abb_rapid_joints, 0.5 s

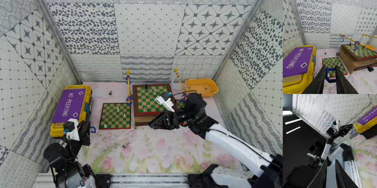R joints 35 70 54 14 -75 47, 156 -1 366, -35 94 0, 61 23 -76, 17. L joints 36 8 28 -27 46 4, 201 304 288, 98 -18 -8, -18 -98 3, 23. Camera -99 49 879, 63 -1 -78, 0 -100 1
T_ROB_R: MoveAbsJ [34.6,69.5,53.6,14.5,-75.4,46.6], vmax, fine, tool0;
T_ROB_R: g_MoveTo 17.4;
T_ROB_L: MoveAbsJ [36.4,8.0,27.9,-26.6,46.1,4.3], vmax, fine, tool0;
T_ROB_L: g_MoveTo 22.7;

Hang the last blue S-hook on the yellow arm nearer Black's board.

T_ROB_R: MoveAbsJ [40.4,71.1,53.1,22.9,-68.7,52.5], vmax, fine, tool0;
T_ROB_R: g_MoveTo 16.6;
T_ROB_L: MoveAbsJ [5.3,11.9,22.1,17.0,47.9,-0.2], vmax, fine, tool0;
T_ROB_L: g_MoveTo 0.0;
